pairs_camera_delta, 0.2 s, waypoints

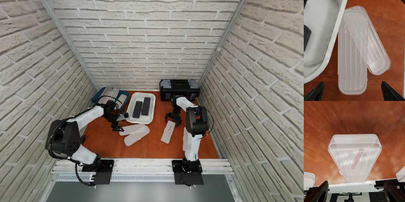R 167 201 784, -20 87 44, 90 34 -26, 87. L -231 197 739, 52 62 59, 13 62 -77, 92. Camera 800, 1 -63 -78

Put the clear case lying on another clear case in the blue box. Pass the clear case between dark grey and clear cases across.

R: position x=+0 y=+2 z=+4 rotation rx=+0.5 ry=+0.1 rz=+0.0 grip=+1 | L: position x=+2 y=+23 z=+24 rotation rx=+3.4 ry=-0.7 rz=+0.0 grip=+1
